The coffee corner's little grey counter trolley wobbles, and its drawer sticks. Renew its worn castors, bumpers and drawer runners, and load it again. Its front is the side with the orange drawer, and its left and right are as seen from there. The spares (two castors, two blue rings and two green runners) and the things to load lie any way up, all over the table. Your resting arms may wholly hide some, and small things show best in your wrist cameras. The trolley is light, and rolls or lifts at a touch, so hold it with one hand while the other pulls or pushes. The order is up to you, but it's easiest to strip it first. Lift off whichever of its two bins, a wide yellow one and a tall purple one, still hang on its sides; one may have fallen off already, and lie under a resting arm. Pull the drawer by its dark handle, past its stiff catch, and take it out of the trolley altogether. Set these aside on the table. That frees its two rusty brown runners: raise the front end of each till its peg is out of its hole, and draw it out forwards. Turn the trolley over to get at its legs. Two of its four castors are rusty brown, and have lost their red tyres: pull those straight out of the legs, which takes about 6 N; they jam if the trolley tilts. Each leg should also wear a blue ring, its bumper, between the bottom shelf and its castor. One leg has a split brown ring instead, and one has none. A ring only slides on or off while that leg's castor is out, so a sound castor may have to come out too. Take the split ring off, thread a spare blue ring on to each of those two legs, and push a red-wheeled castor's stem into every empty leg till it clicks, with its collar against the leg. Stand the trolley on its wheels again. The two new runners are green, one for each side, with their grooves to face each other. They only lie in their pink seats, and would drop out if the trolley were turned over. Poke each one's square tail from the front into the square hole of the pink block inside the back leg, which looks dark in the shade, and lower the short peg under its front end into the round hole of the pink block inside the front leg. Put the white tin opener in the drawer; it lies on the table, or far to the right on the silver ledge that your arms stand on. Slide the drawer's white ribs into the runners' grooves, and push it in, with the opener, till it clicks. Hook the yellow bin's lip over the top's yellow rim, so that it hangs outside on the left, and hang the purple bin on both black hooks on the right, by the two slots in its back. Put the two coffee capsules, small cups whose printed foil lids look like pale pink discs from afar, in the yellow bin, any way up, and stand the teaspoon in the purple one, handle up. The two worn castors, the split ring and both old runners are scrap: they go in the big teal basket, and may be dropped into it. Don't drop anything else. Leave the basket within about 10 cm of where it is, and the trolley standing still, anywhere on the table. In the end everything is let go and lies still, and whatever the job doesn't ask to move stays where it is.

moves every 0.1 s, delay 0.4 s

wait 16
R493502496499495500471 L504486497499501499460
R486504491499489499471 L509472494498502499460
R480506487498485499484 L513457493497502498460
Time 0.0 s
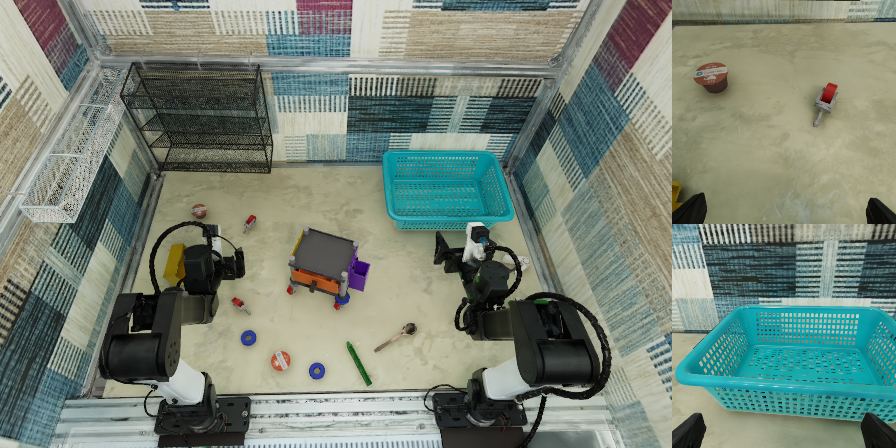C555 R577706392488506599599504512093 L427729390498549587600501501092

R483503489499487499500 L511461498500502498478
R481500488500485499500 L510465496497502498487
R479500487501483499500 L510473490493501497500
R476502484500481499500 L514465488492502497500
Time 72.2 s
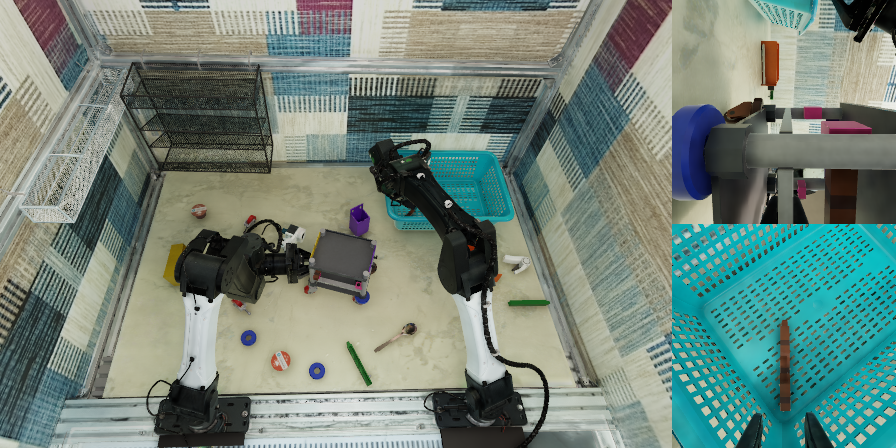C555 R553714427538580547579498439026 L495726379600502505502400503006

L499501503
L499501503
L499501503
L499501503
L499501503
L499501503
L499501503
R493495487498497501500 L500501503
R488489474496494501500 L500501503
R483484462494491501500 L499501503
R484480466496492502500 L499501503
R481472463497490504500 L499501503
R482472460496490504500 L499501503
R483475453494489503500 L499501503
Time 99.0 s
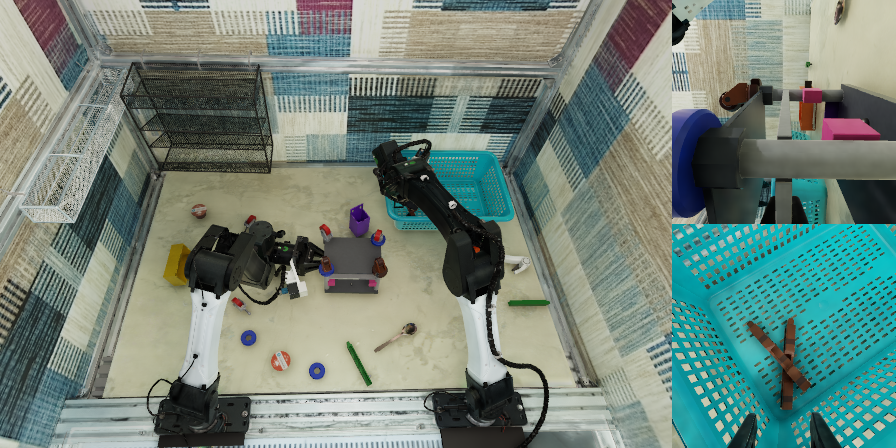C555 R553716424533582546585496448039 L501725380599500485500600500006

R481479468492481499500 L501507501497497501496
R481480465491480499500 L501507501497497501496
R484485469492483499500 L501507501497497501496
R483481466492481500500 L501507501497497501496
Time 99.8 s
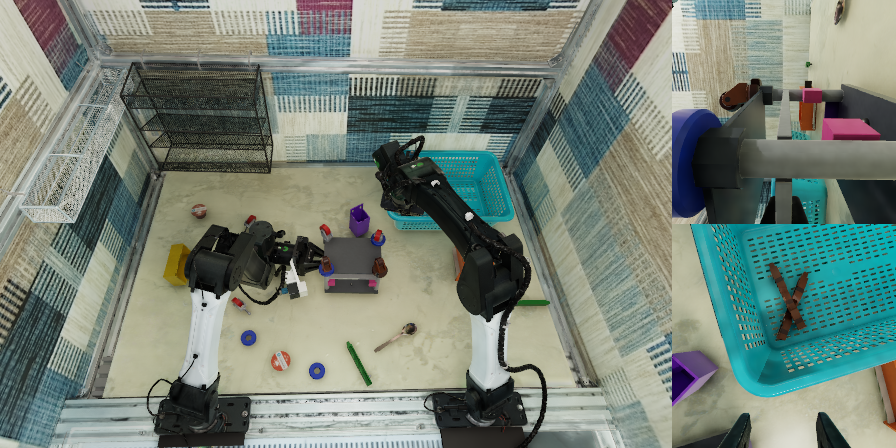C555 R545703409518588544597492477039 L501725380599500485500600500006

R484483469492483500500 L501507501497497501496
R483478466493481501500 L501507501497497501496
R482476464493480502500 L501507501497497501496
R480477457491476501500 L501507501497497501496
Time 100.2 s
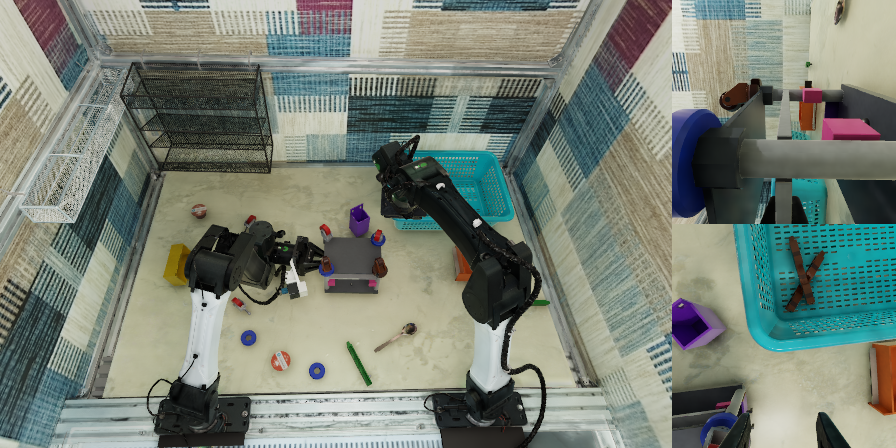C555 R542700399513592537599489494039 L501725380599500485500600500006

R478479454490474501500 L501507501497497501496
R478490452489474501500 L501507501497497501496
R481499455489476501500 L501506501497497501496
R486503464491481501500 L501507501497497501496
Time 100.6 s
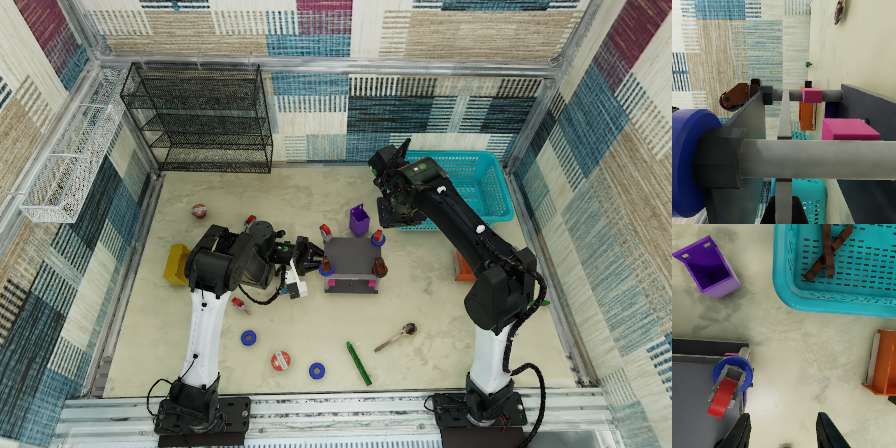C555 R538696390507595530599489513039 L501725380599500485500600500006

R490511472493485500500 L501507501497497501496
R491514479495488501500 L501507501497497501496
R491515483496490501500 L501507501497497501496
R489510487498492502500 L501507501497497501496
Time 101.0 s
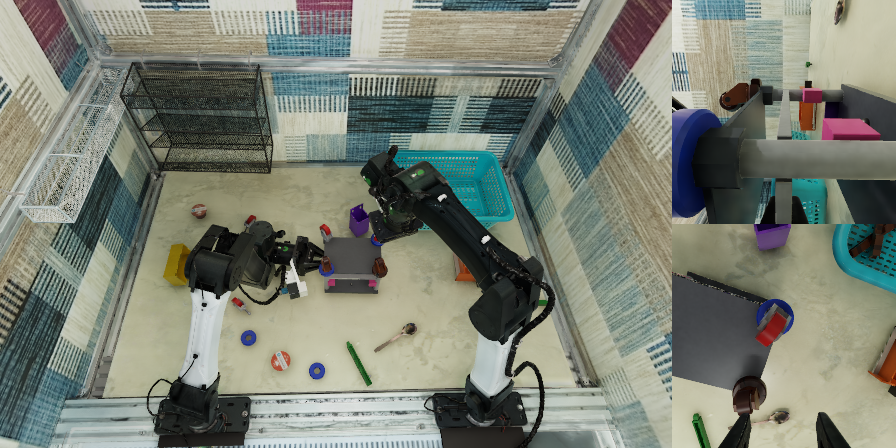C555 R532695377500598522593492535039 L501725380599500485500600500006

R489506491499493503500 L501507501497497501496
R490504492500494503500 L501507501497497501496
R491503492500494503500 L501507501497496501496
R491503492500494503500 L501507501497497501496
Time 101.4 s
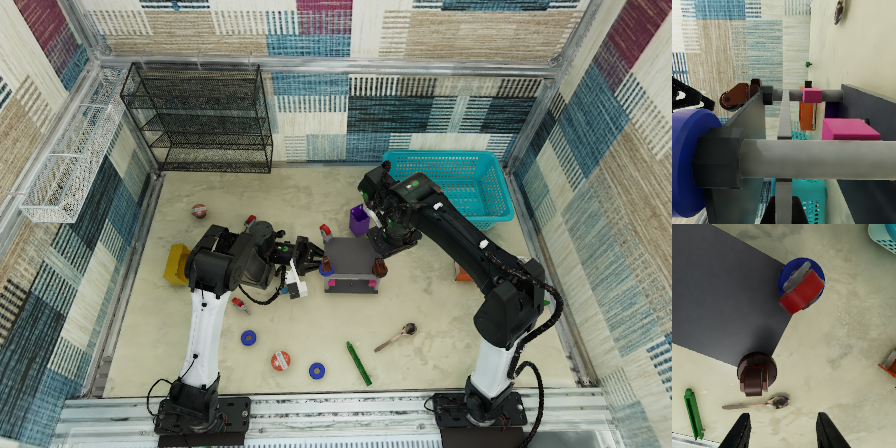C555 R532700372501599515590492544039 L501725380599500485500600500006

R491504492499494503500 L501507501497497501496
R491504492499495502500 L501507501497497501496
R492501494500496502500 L501507501497497501496
R492499495500496502500 L501507501497497501496
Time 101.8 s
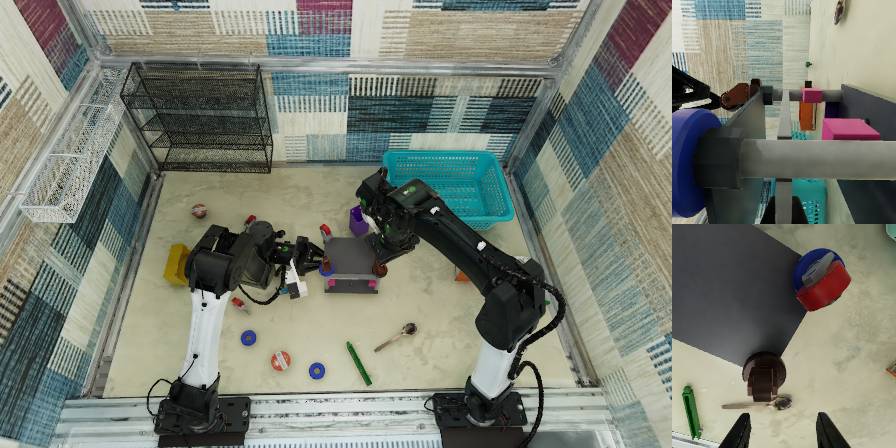C555 R531703370500599514588493547039 L501725380599500485500600500006

R493497496500497502500 L501507501497497501496
R494497495500497502500 L501507501497497501496
R494497495500498502500 L501507501497497501496
R494497495500498502500 L501507501497496501496
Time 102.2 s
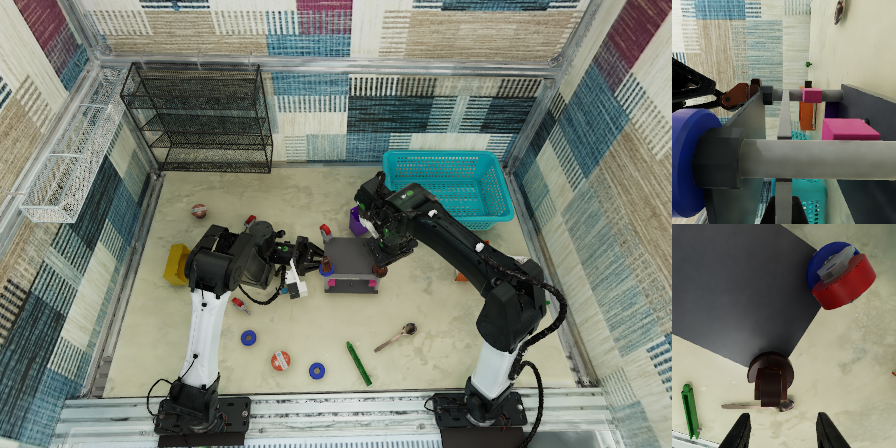C555 R531705370500599514587494549039 L501725380599500485500600500006

R495497496 L501507501497497501496
R497498497 L501507501497497501496
L501507501497497501496
L501507501497497501496
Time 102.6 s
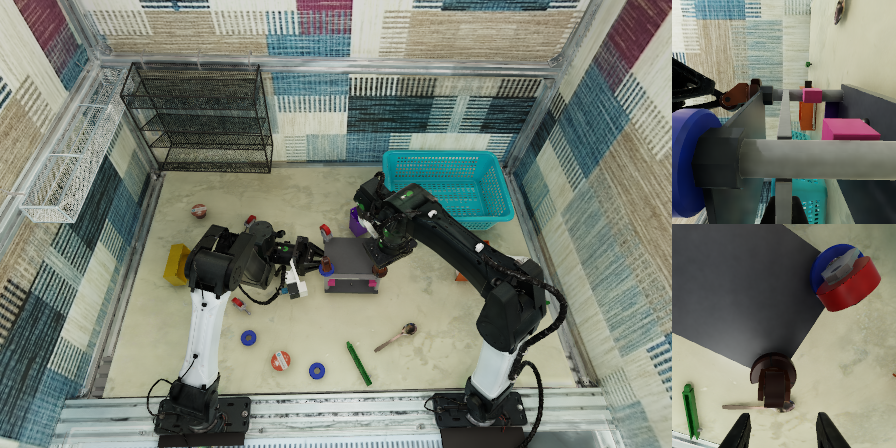C555 R530704369499599514587494550039 L501725380599500485500600500006

L501507501497497501496
L501507501497497501496
L501507501497497501496
R501507502500502501500 L501507501497497501496
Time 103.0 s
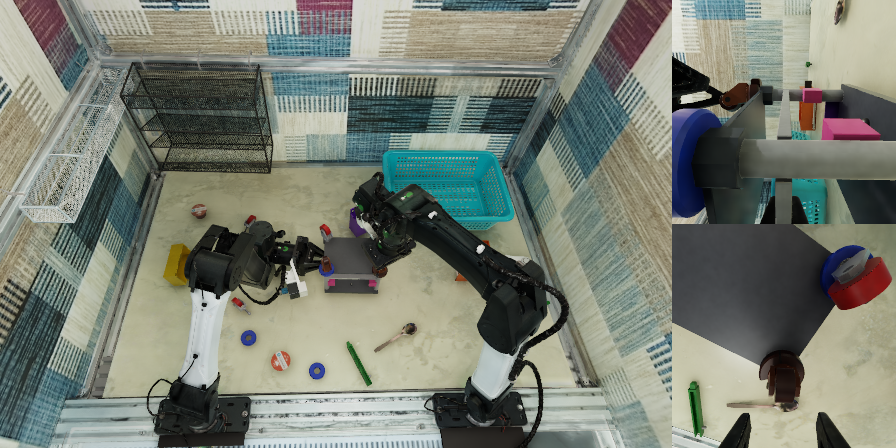C555 R529704368497599514586495551039 L501725380599500485500600500006

R501513503500504502500 L501507501497497501496
R500516504499506503500 L501507501497497501496
R499514506500507503500 L501507501497497501496
R499508507501506504500 L501507501497497501496
R499508507501506503500 L501506501497497501496
R500507507501505502500 L501507501497497501496
R501507507501505502500 L501507501497497501496
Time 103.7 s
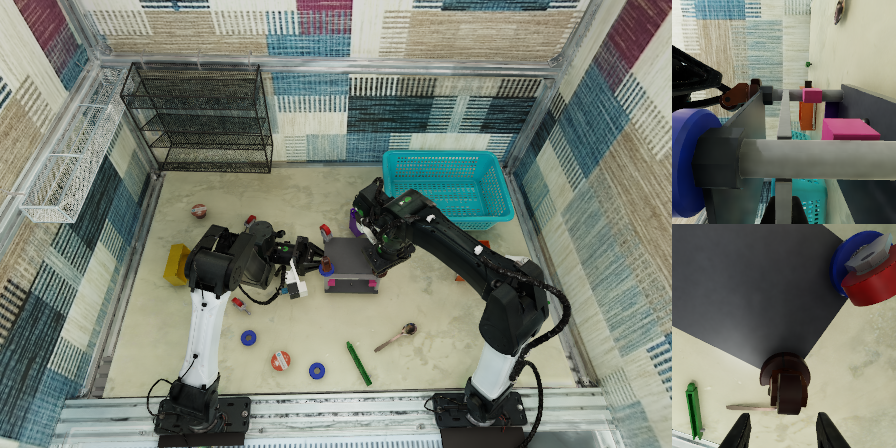C555 R529708368497599512587497550039 L501725380599500485500600500006

R501509507501505502500 L501506501497497501496
R502508506500504501500 L501507501497497501496
R502504506500504501500 L501507501497497501496
R502501506501504501500 L501507501497497501496
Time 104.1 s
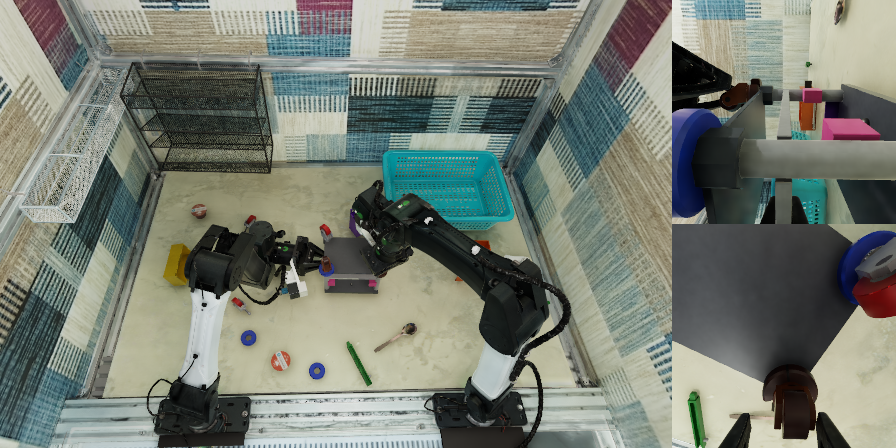C555 R528711368495599513588498548039 L501725380599500485500600500006

R502501506500504501500 L501507501497497501496
R503501505500504501500 L501507501497497501496
R503502505500504500500 L501507501497497501496
R503501504500503500500 L501506501497497501496
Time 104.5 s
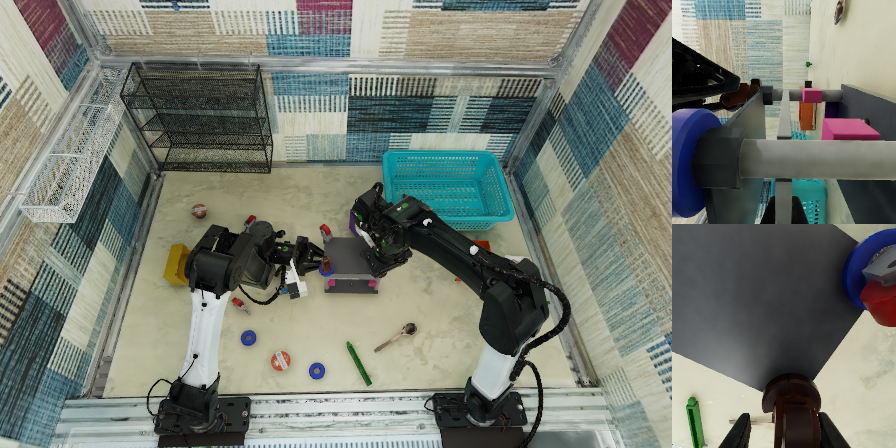C555 R528712368495599513588498548039 L501725380599500485500600500006

R501501502 L501507501497497501496
R501502502 L501507501497497501496
R500501501 L501507501497497501496
L501507501497497501496
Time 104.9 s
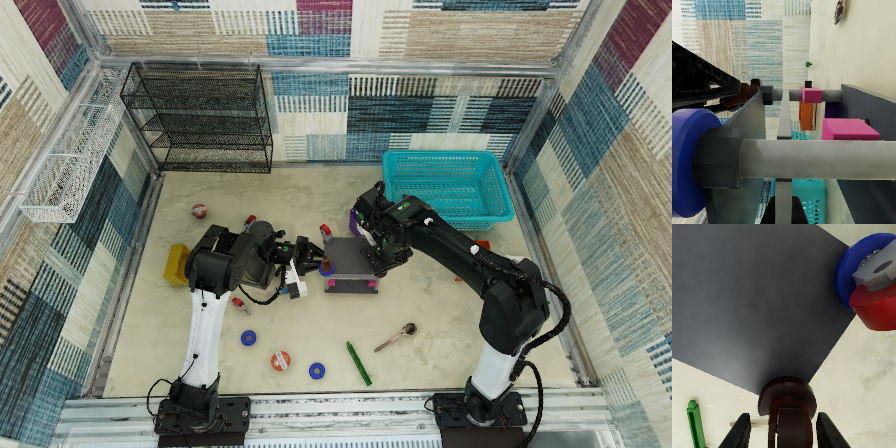C555 R528712369494599513589499546039 L501725380599500485500600500006

L501507501497497501496
L501507501497497501496
L501507501497497501496
R500501501500500500460 L501507501497497501496
R500501501500500500460 L501507501497497501496
R500501501500500500482 L501507501497497501496
R500501500500500500482 L501507501497497501496
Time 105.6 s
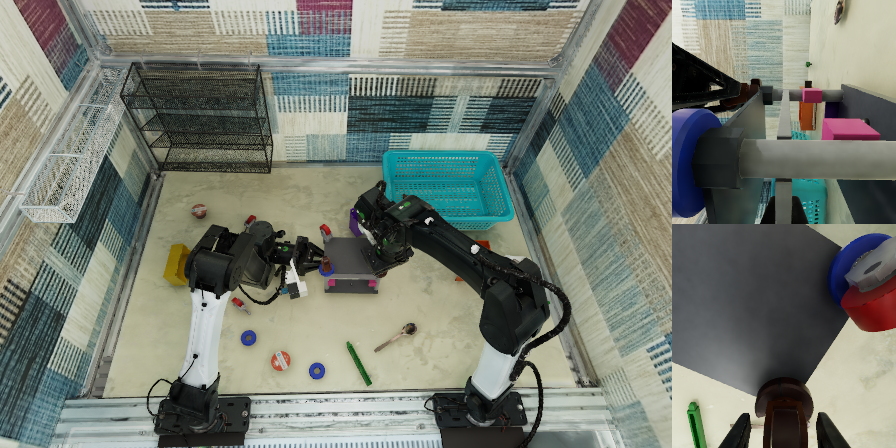C555 R529712369494599513589499545039 L501725380599500485500600500006

R500501501500500500482 L501507501497497501496
L501507501497497501496
L501507501497497501496
L501507501497497501496
L501507501497497501496
L501507501497497501496
L501506501497497501496
L501507501497497501496
L501507501497497501496
L501507501497497501496
L501507501497497501496
L501507501497497501496
L501507501497497501496
L501506501497497501496
R499496500 L501507501497497501496
R499490500 L501507501497497501496
R499485499 L501507501497497501496
R499480499 L501507501497497501496
R499475499 L501507501497497501496
R499471498 L501506501497497501496
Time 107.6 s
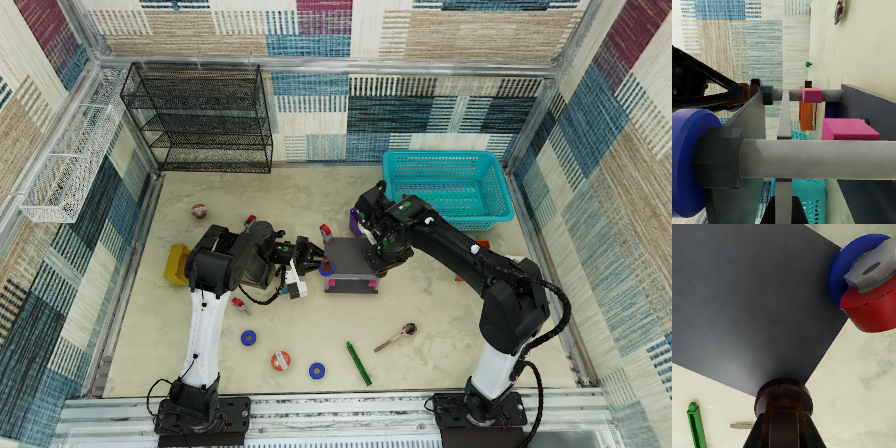C555 R529712370495599513589499545019 L501725380599500485500600500006

R499468498 L501507501497497501496
R499470497 L501507501497497501496
R499477497 L501507501497497501496
R501485495 L501506501497497501496
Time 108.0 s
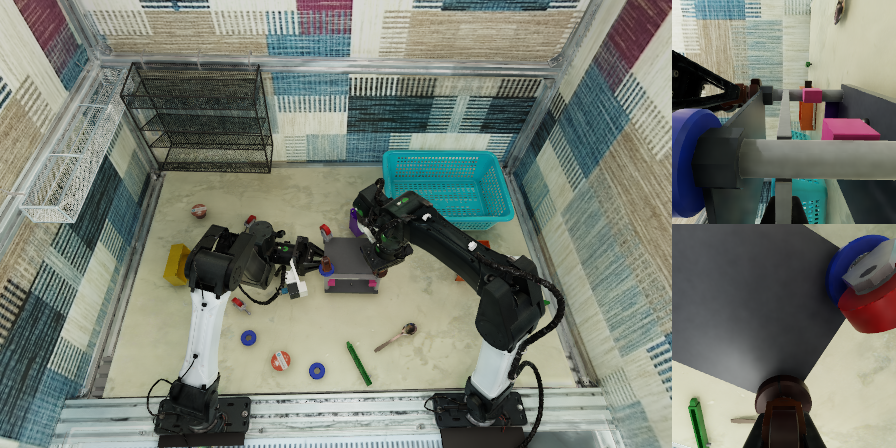C555 R529709370496599511589499545019 L501725380599500485500600500006

R503492492 L501507501497497501496
R503493492 L501507501497497501496
R502493494 L501507501497497501496
R502493494 L501507501497497501496
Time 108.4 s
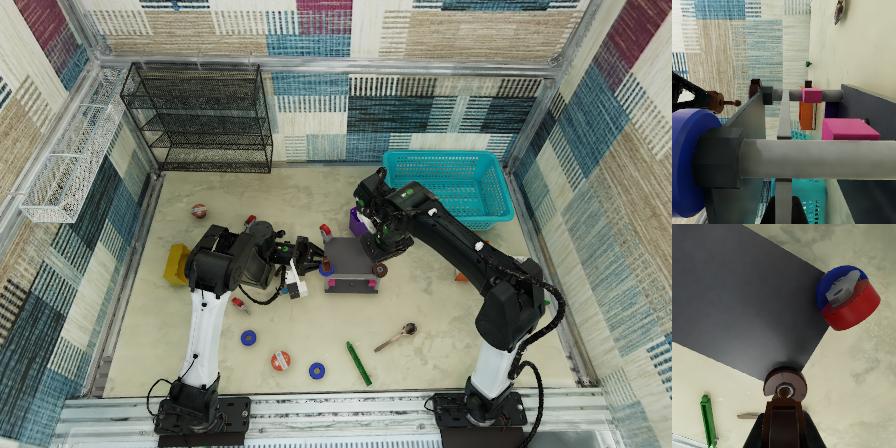C555 R527704371493599515589499545019 L501725380599500485500600500006

R502493495 L501507501497497501496
R501493497 L501506501497497501496
R500493498 L501506501497497501496
R500494499 L501507501497497501496
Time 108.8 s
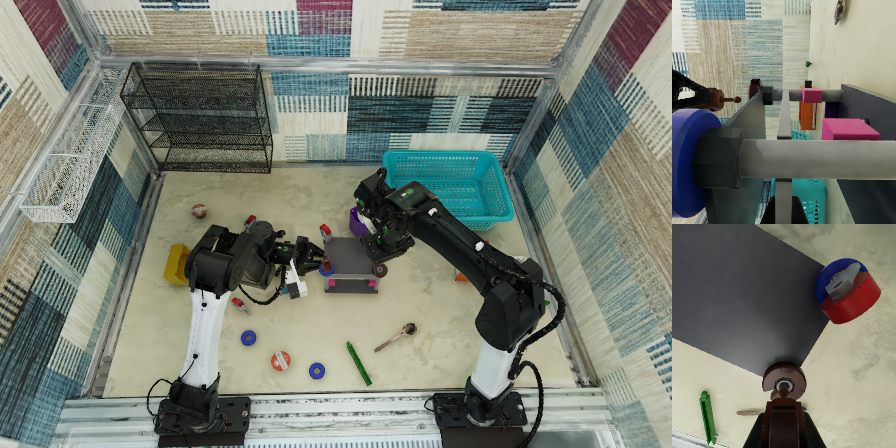C555 R528704371494599513589499545019 L501725380599500485500600500006

R499495499 L501507501497497501496
R499496499 L501507501497497501496
R499497499 L501507501497497501496
R499498499 L501506501497497501496
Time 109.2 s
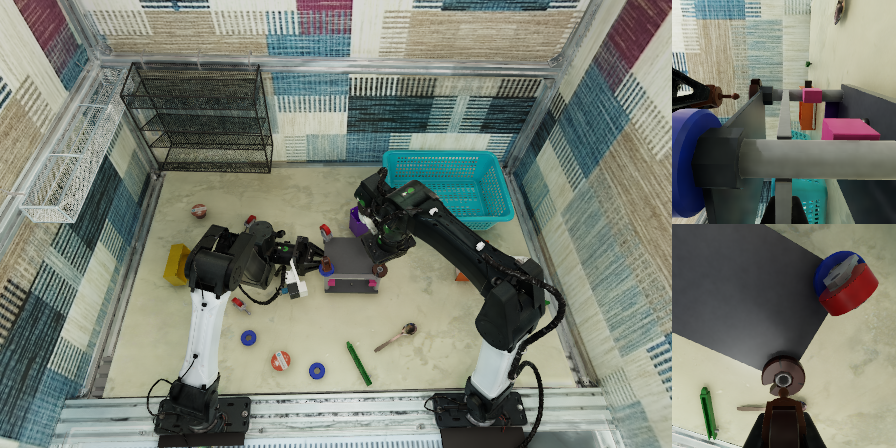C555 R528703370495599513590499544019 L501725380599500485500600500006

L501507501497497501496
L501507501497497501496
L501507501497497501496
L501507501497497501496
